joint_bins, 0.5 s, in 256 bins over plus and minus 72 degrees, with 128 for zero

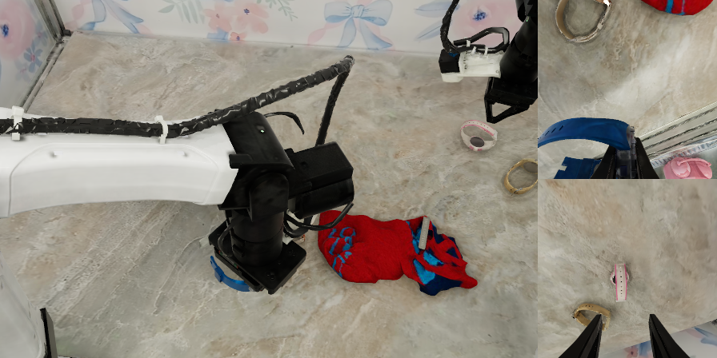R joints -1 138 135 -79 0 -78, 501 -318 107, 15 -1 -99, 96 -24 14, 44. L joints -62 97 74 -67 0 -27, 145 42 98, 0 1 -100, -57 -82 0, 14. Camera -121 -3 674, 60 7 -80, 11 -99 0

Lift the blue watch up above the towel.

128 128 128 128 128 128 123 128 128 128 128 128 128 19
